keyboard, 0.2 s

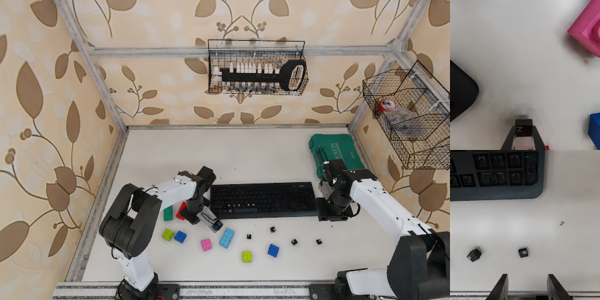R 336 801 343, 0 100 -1, 100 0 -1, 36. L -114 879 377, -2 100 -3, -59 -3 -81, 14. Camera 905, -1 78 63, 100 1 0

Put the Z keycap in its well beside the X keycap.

L> d1 x14
